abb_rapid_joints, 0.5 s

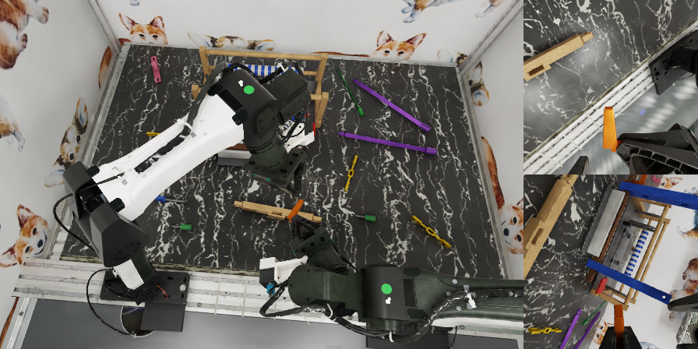R joints 93 66 43 -26 51 -64, 135 -28 191, 78 41 -47, 29 43 85, 6. L joints -47 102 104 -83 30 -19, 190 -6 229, -27 -43 -86, -39 -77 51, 29. Camera -33 35 801, 40 3 -92, 8 -100 1
T_ROB_R: MoveAbsJ [92.8,65.6,43.1,-25.9,51.4,-63.6], vmax, fine, tool0;
T_ROB_R: g_MoveTo 6.0;
T_ROB_L: MoveAbsJ [-46.9,102.4,104.2,-83.5,30.2,-19.2], vmax, fine, tool0;
T_ROB_L: g_MoveTo 29.4;

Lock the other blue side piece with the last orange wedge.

T_ROB_R: MoveAbsJ [91.8,64.1,45.1,-29.1,49.5,-65.2], vmax, fine, tool0;
T_ROB_R: g_MoveTo 0.0;
T_ROB_L: MoveAbsJ [-45.9,101.1,104.4,-84.0,27.6,-18.8], vmax, fine, tool0;
T_ROB_L: g_MoveTo 46.0;
